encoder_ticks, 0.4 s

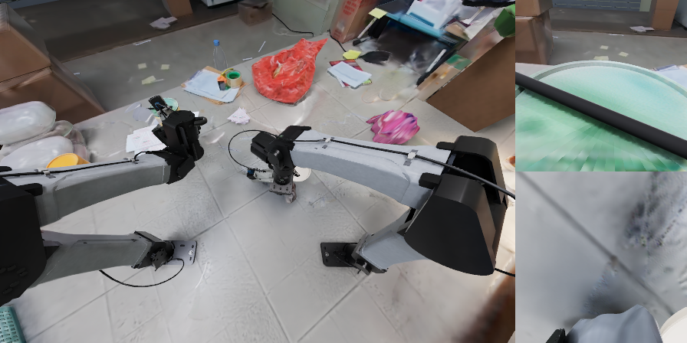R joints 47 108 77 -66 0 -31, 213 -78 51, -7 -8 -99, 98 -20 -5, 41. L joints -23 90 41 30 -59 -18, 406 296 180, 78 60 -17, 61 -79 4, 80. Camera 48 5 553, 42 0 -91, 1 -100 0
2588,3276,2925,1302,2050,1693,41,1791,3078,2516,2393,1382,1838,80

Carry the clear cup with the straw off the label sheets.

2628,3248,2836,1424,2054,1694,20,1801,3054,2467,2522,1943,2039,62
